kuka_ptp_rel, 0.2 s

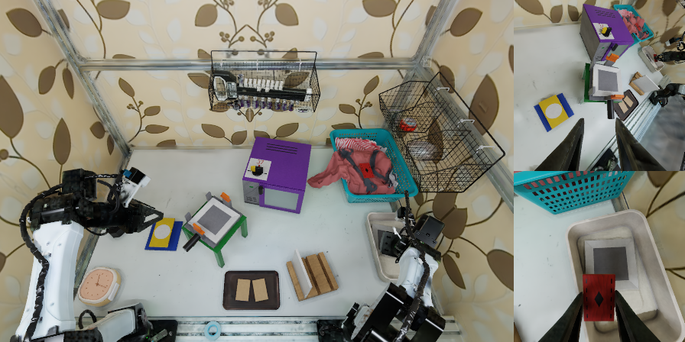R joints -41 66 38 -31 -14 -21, 241 -460 88, 53 -14 -84, -27 -96 -1, 39. L joints 13 66 77 -80 44 33, 242 240 283, 41 -62 -67, -56 -75 34, 40. Camera -123 -40 907, 63 1 -78, 0 -100 -1

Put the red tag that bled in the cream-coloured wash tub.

R: PTP_REL {A1 -2.42, A2 4.80, A3 -3.00, A4 7.58, A5 -0.17, A6 -0.18}
R: GRIP(25.9)
L: GRIP(39.9)
